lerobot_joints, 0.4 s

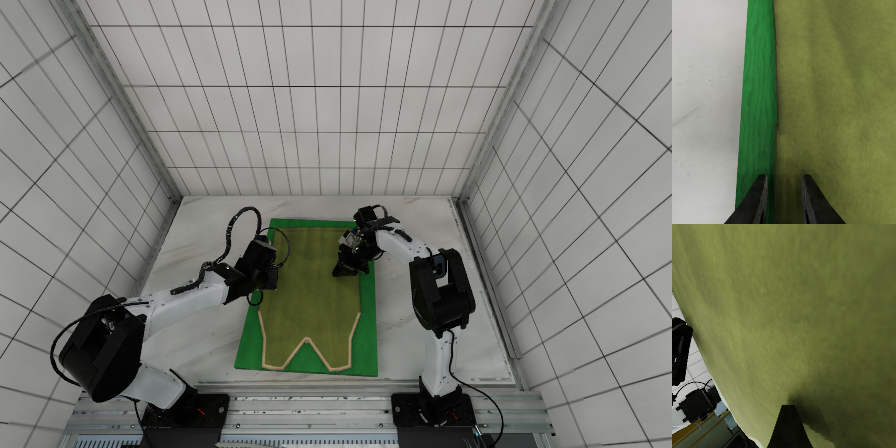R joints 20 114 85 -51 -40 22, 342 -64 100, -11 65 -75, -2 -76 -65, 0. L joints -33 88 52 -21 -17 -25, 339 142 101, 59 -4 -81, -5 -100 1, 25. Camera -108 -66 886, 63 0 -78, 0 -100 0
{"right_j1.pos": 20.2, "right_j2.pos": 113.7, "right_j3.pos": 84.6, "right_j4.pos": -51.3, "right_j5.pos": -40.3, "right_j6.pos": 22.1, "right_grip.pos": 0, "left_j1.pos": -32.6, "left_j2.pos": 87.5, "left_j3.pos": 52.1, "left_j4.pos": -21.0, "left_j5.pos": -16.7, "left_j6.pos": -25.3, "left_grip.pos": 27}

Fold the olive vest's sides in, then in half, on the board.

{"right_j1.pos": 20.4, "right_j2.pos": 114.2, "right_j3.pos": 84.4, "right_j4.pos": -51.4, "right_j5.pos": -39.3, "right_j6.pos": 22.2, "right_grip.pos": 0, "left_j1.pos": -32.7, "left_j2.pos": 87.1, "left_j3.pos": 53.0, "left_j4.pos": -23.4, "left_j5.pos": -16.8, "left_j6.pos": -25.2, "left_grip.pos": 0}
